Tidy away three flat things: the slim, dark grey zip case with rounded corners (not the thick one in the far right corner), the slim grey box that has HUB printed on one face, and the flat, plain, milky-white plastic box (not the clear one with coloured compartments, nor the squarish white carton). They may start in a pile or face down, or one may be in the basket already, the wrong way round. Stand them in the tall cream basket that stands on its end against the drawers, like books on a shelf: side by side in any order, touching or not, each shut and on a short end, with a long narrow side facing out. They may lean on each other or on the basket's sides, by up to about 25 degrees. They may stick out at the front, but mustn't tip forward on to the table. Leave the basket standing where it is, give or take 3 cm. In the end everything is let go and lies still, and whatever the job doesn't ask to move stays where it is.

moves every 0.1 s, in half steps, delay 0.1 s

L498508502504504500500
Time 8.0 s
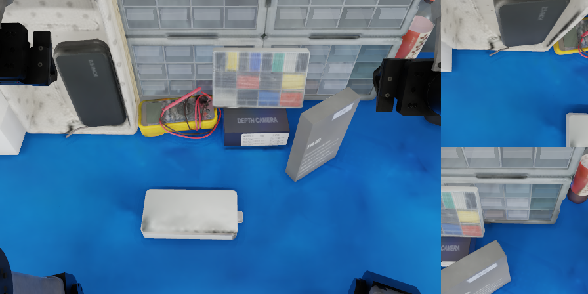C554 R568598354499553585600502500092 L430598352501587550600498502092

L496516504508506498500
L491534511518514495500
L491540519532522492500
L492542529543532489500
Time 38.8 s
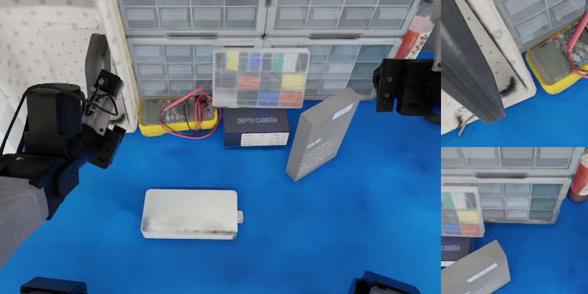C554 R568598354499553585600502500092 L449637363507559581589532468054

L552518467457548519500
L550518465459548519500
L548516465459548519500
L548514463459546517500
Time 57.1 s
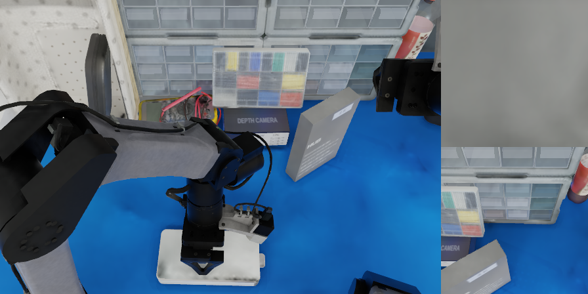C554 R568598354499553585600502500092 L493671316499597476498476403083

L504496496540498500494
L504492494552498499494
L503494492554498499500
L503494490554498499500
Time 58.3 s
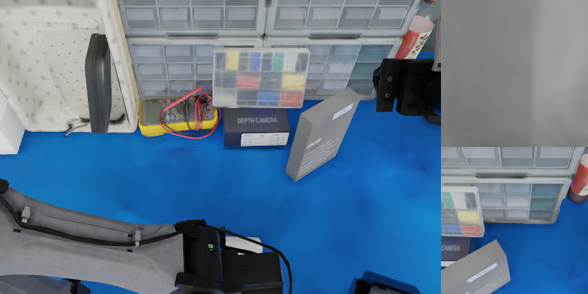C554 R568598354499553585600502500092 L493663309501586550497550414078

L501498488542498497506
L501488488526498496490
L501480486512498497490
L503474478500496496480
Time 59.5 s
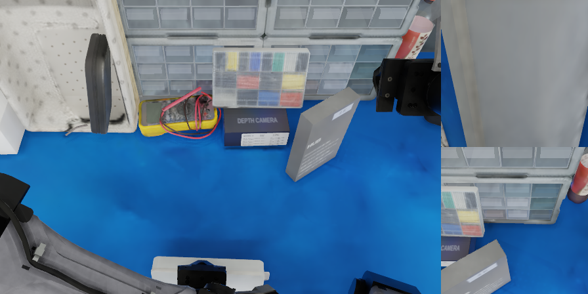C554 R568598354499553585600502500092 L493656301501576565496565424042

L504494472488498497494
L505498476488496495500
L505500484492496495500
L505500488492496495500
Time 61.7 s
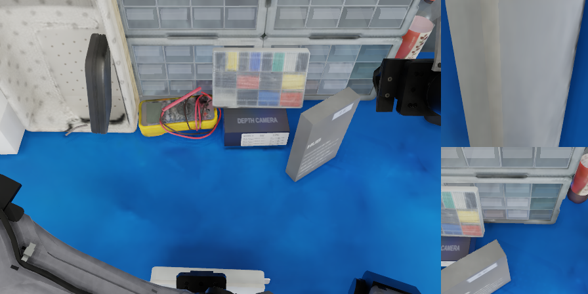C554 R568598354499553585600502500092 L493655296501580560498560420038

L504470526506502498513
L504472534500502502521
L504476540496500506515
L506484538487500511512
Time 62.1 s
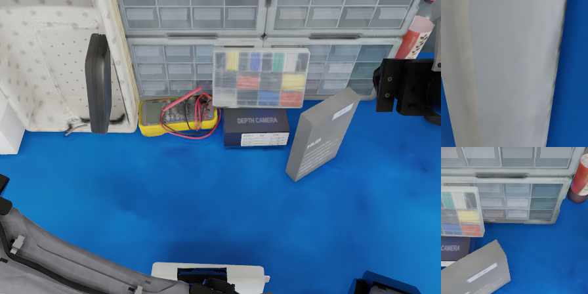C554 R568598354499553585600502500092 L494656295501585553500553415062

L506494532479502513505
L506500528471504516500
L504506526469504518500
L503512522467506520500
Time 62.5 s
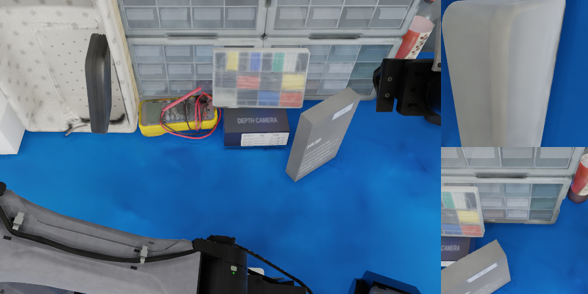C554 R568598354499553585600502500092 L496656297497593537502537407070

L499518520467506522500
L495512518477508519500
L493510516481508517493
L491510517481508517493
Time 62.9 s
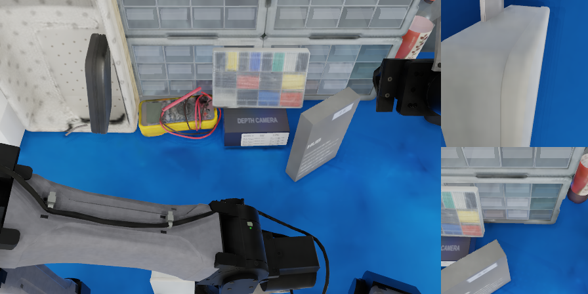C554 R568598354499553585600502500092 L498659298491598517501517402069

L489512521481504519500
L487512521481504519485
L483510519479504521485
L479504517487506519484
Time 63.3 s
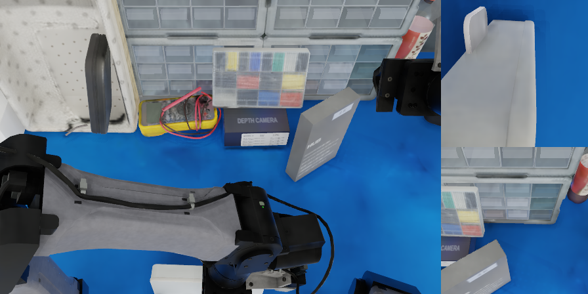C554 R568598354499553585600502500092 L500661298489599503501503400053

L473500518495506518492
L467498514503506518500
L465496518505504518500
L465496518507504518500
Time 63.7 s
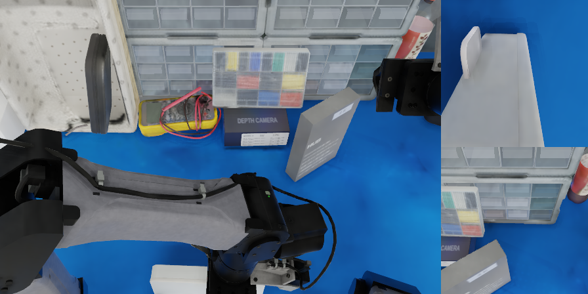C554 R568598354499553585600502500092 L501662297489599497500497400042

L465496520507504518500
L467496518507502518460
L471498518507502516460
L477498511507502514477
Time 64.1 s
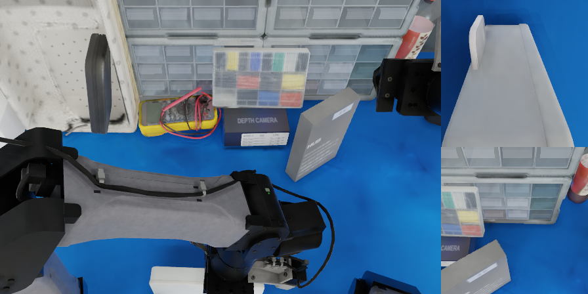C554 R568598354499553585600502500092 L500662298486599497499497400024

L478500507505500512476
L480500507505500510476
L486500503502498506490
L488502503
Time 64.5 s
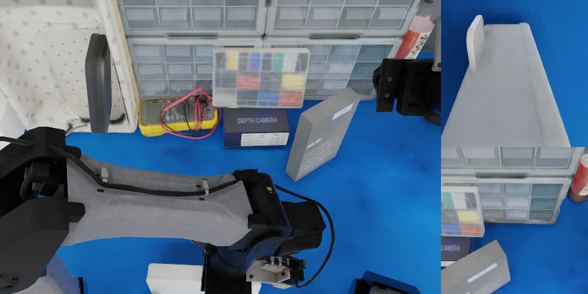C554 R568598354499553585600502500092 L498662299483599499498498400025

L494502500
hold
L502502498
L502502498
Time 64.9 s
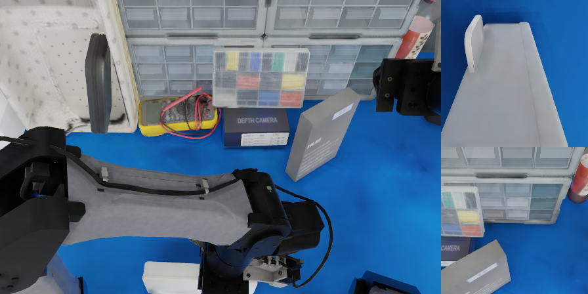C554 R568598354499553585600502500092 L497661300481598500498499400025

L502502498
L502502496
L502504496
L502502496
L502502498
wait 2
L494488498500500502490
L486472499498500506490
L487446511502498502490
L487420521506496498490
L484408537515488485490
L479408547524484472490
L457420553530476470490
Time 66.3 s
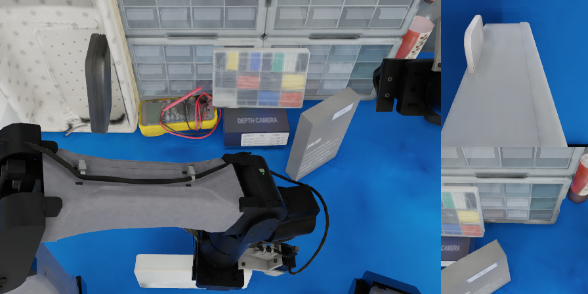C554 R568598354499553585600502500092 L494654303482598501503501400025

L441434554532472472490
L429450552533468476490
L431454554534468474490
L437454556536468472490
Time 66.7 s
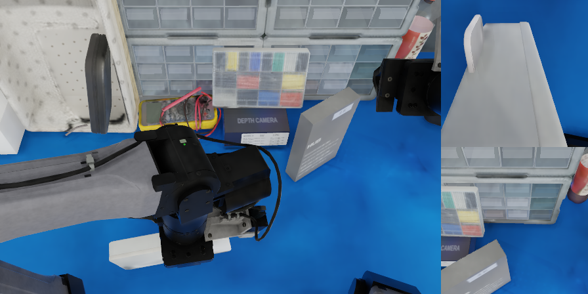C554 R568598354499553585600502500092 L485645310495599513519514403025

L444452560538468468490
L448456563538468466490
L454458565540470465490
L458458569540472463490
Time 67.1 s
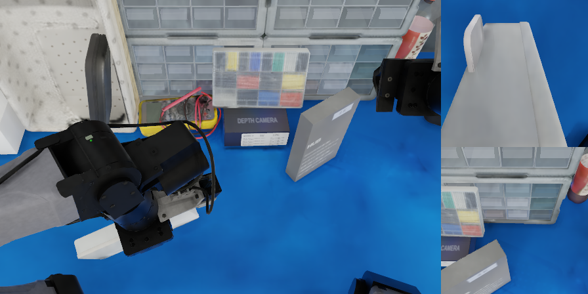C554 R568598354499553585600502500092 L471641316503596526541523412025

L464454572544476463490
L469452576546478461490
L473448578548482461490
L475446580552486461490
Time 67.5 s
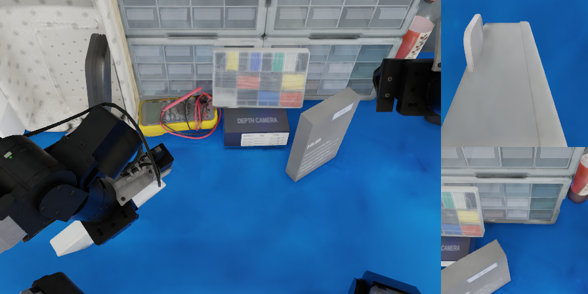C554 R568598354499553585600502500092 L459639323506591541563528428025

L475440586554488461490
L475438588558490462490
L472432592562492466490
L470432594564492470490
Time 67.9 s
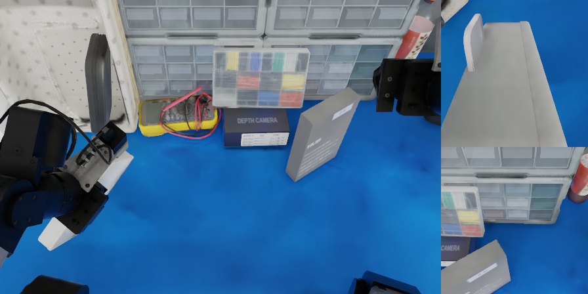C554 R568598354499553585600502500092 L448638330509583555581526447025

L464424596569492474490
L483422583561502484490
L477416584563500488490
L467412586565496488490
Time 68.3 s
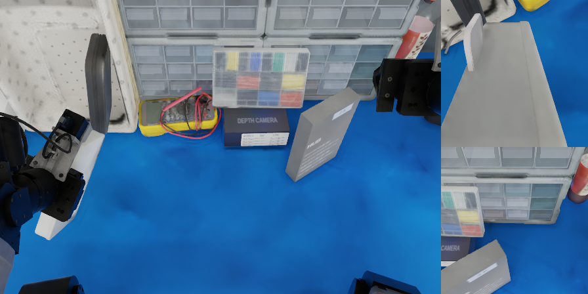C554 R568598354499553585600502500092 L440638337509573568591522464025

L469420576560496492490
L461418577560492494490
L455416583562488492490
L435420586565478488490
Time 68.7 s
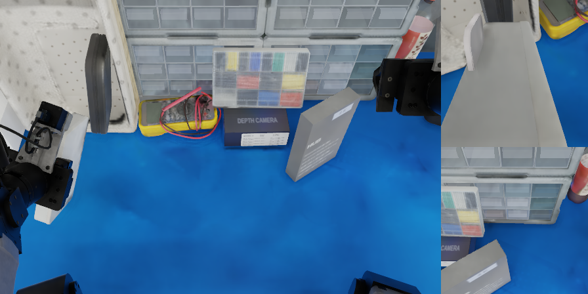C554 R568598354499553585600502500092 L434636343507562578595520476024

L425418589567474486490
L427412587571476488490
L433400584572478492490
L448394573566484500490
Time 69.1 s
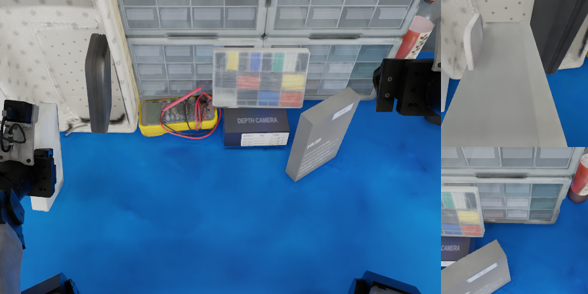C554 R568598354499553585600502500092 L423640351498552586600509497024

L456394565560488502490
L459402555554490503490
L461410547550490503490
L469418542546492505490
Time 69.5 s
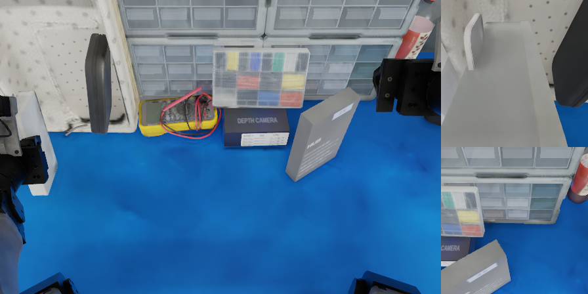C554 R568598354499553585600502500092 L416639357492542590600501509024

L476416538543494507490
L478418533539496510490
L480422529535496510490
L480432527533496510490
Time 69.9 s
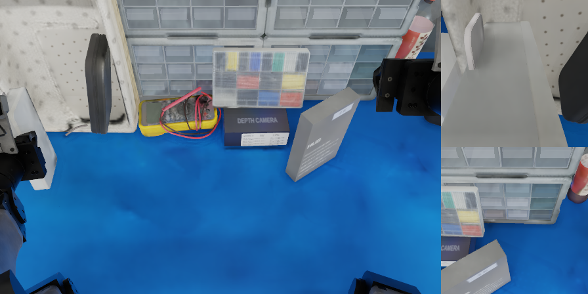C554 R568598354499553585600502500092 L414640359490538592599495513024

L480438525529496508490
L482436525529496510490
L481428523529498514490
L483424523531498516490
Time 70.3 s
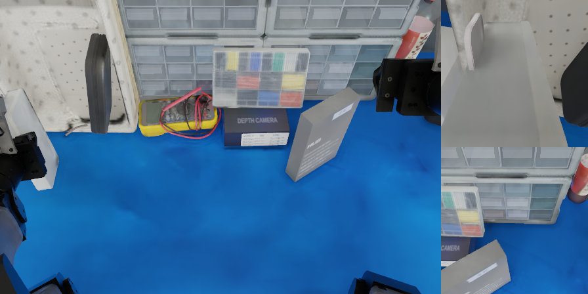C554 R568598354499553585600502500092 L413641360489539592598490516024

L485426521529500518490
L487426521529500518490
L487428521527500518490
L487432519527500516490
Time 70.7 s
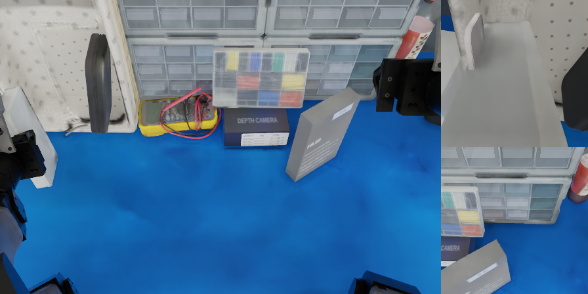C554 R568598354499553585600502500092 L413640360489537592598490516024

L489438517523500515490
L491446515521500513490
L493454512517500511490
L495462510513500509490
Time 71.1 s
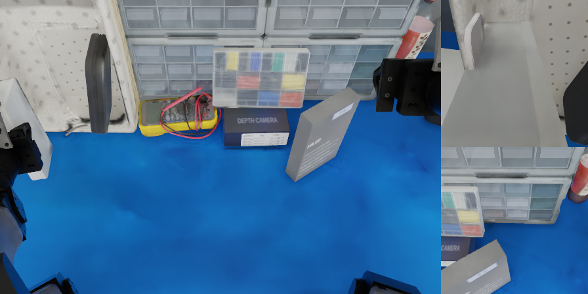C554 R568598354499553585600502500092 L412636362487530594599493516024

L496472506508500505490
L498482504504500504490
L498484504
L498488502
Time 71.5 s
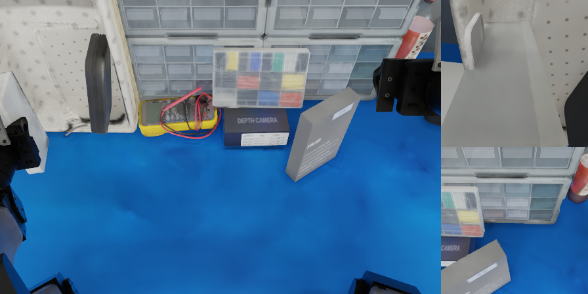C554 R568598354499553585600502500092 L411633362486527595599495515024

L500492502
hold
L502504500
L502506500
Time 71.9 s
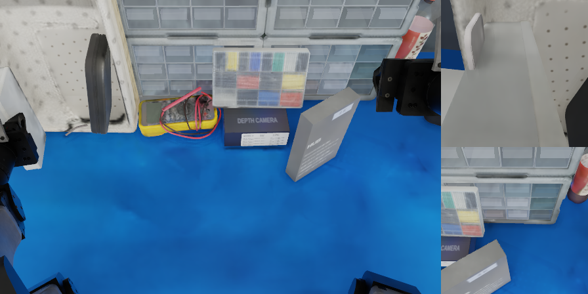C554 R568598354499553585600502500092 L411631363486525596599496516024

L500506500
L500506498
L500506500
L502506500
L502506500
L502506500
L502506500
L498500508504500502490
L495494516508500503490
L494498532514500505490
L495496544520500507490
L497500554522500505490
L497502554524498505490
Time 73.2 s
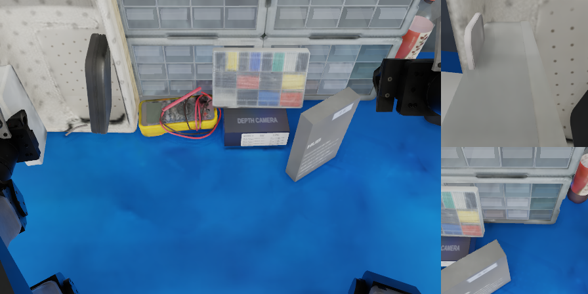C554 R568598354499553585600502500092 L410634368486523596599496515024

L496502562520498503490
L492500569518498503490
L488492573518498503490
L488484569518498505490
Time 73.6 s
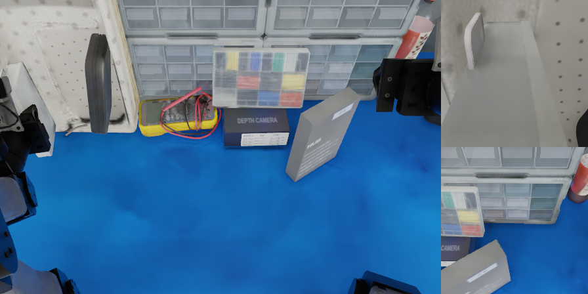C554 R568598354499553585600502500092 L409640377487522597599495515024

L493484551516498503490
L496494538512498503490
L498504530510498501490
L499508522508500502490
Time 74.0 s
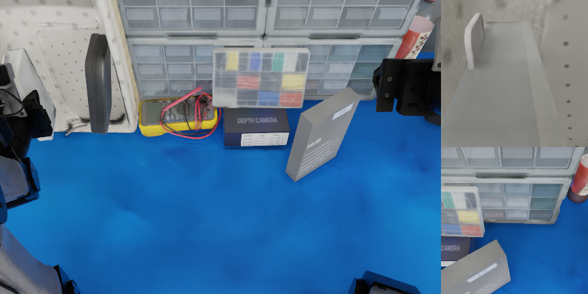C554 R568598354499553585600502500092 L408640386486517598599497514024

L503512512506500500490
L504508506508500500490
L504508504508500500490
L504512502
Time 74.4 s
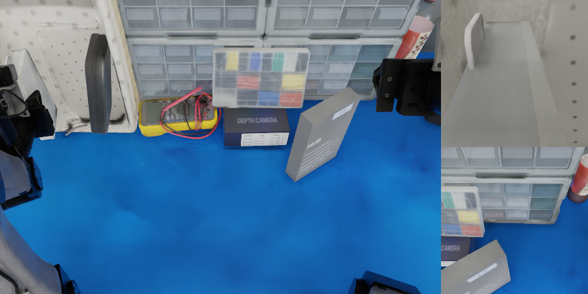C554 R568598354499553585600502500092 L407643388486517598599497514024

L506514500
L506516498502500498490
L508516498
L508514496
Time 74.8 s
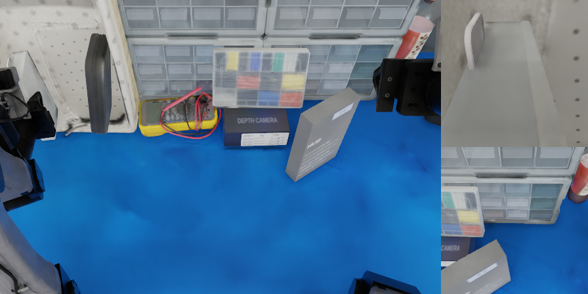C554 R568598354499553585600502500092 L407644388486516598599497514024

L508512496
L508512496
L508512496
L508512496
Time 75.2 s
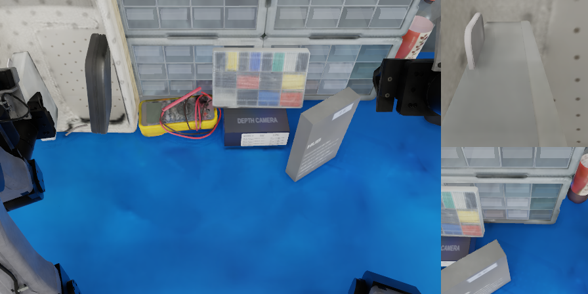C554 R568598354499553585600502500092 L407645388486516598599497514024

L508512496
L506510494
L506510494
L504510494
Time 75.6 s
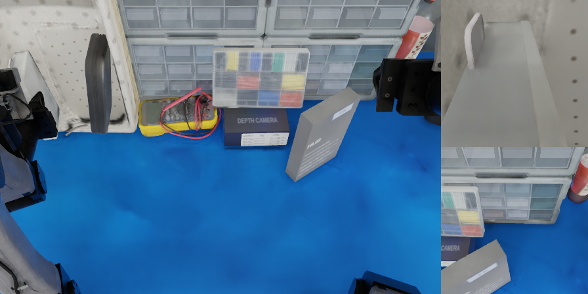C554 R568598354499553585600502500092 L407645388486514598599496514024

L502510496
L502510496
L502510498
L502510498
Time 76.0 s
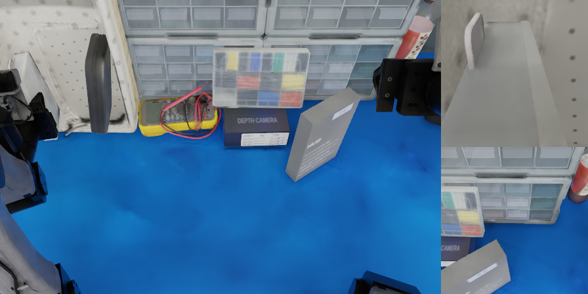C554 R568598354499553585600502500092 L408645388486514598599496515024

L500510498
L500510498
L500510498
L500510498
L500510498
L500508498
L500508498
L500510502
L498510506
L499510512
L497510518
L497510522
L496508526
L496510528
